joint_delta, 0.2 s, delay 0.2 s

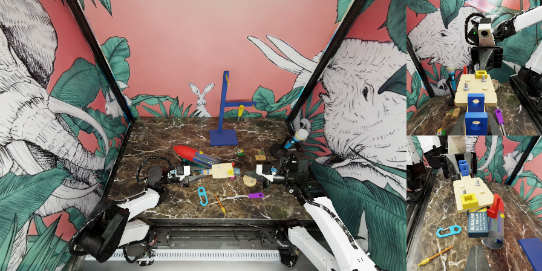R joints 8 47 41 -29 -64 -48, 191 -125 263, 23 94 -26, 95 -16 27, 0. L joints -24 72 20 72 60 0, 195 50 265, 5 -98 17, -95 -9 -28, 20. Camera -106 52 886, 62 0 -78, 0 -100 0

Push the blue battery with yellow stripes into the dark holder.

R502499503525514505500 L500500499500498501480
